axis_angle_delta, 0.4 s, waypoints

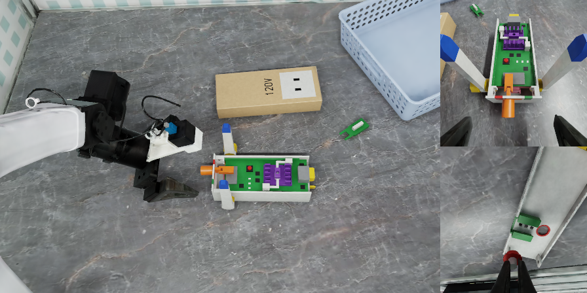R 158 -398 67, 0 0 -100, -13 -99 0, 8. L 300 132 65, 1 -77 -63, -100 -1 -1, 89. Camera -1 5 713, 47 11 -88, 6 -99 -9

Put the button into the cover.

right position: 0.2 -3.4 0.6; rotation: -0.01 -0.04 -1.00 14.1; gripper: 0.2
left gripper: 9.0
